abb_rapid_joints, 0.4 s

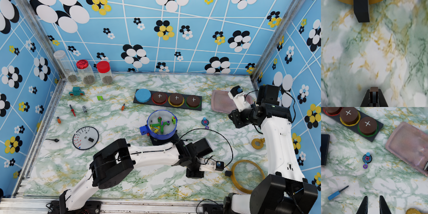R joints -13 80 71 -53 -21 -33, 341 -325 193, 51 24 -82, 42 -91 0, 15. L joints -68 131 99 -30 14 27, 160 -211 18, -8 -49 -87, -99 16 0, 10. Camera -93 -31 884, 56 1 -83, 2 -100 1
T_ROB_R: MoveAbsJ [-13.3,79.7,71.1,-53.0,-21.2,-33.4], vmax, fine, tool0;
T_ROB_R: g_MoveTo 15.4;
T_ROB_L: MoveAbsJ [-68.5,131.3,98.6,-30.5,13.9,27.4], vmax, fine, tool0;
T_ROB_L: g_MoveTo 9.7;

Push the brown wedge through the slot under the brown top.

T_ROB_R: g_MoveTo 14.4;
T_ROB_L: MoveAbsJ [-67.9,128.7,102.4,-36.3,13.8,27.5], vmax, fine, tool0;
T_ROB_L: g_MoveTo 0.0;
